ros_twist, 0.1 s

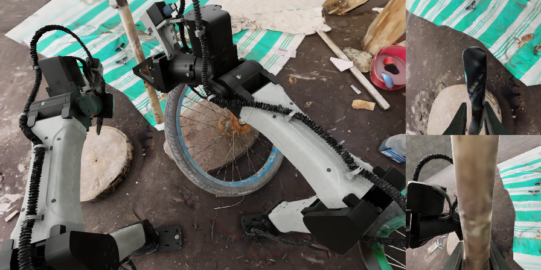R 343 107 402, 42 87 -24, 78 -49 -40, 28. L 385 282 256, 65 21 -73, -5 -95 -31, 21. Camera 7 2 711, 45 -2 -90, -12 -99 -4

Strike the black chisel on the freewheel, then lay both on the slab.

right_twist: {linear: {x: 0.000, y: 0.107, z: -0.077}, angular: {x: -0.12, y: 0.46, z: 0.05}}
right_gripper: {position: 0.000}
left_twist: {linear: {x: -0.032, y: 0.110, z: -0.075}, angular: {x: -0.14, y: 0.37, z: 0.23}}
left_gripper: {position: 0.000}
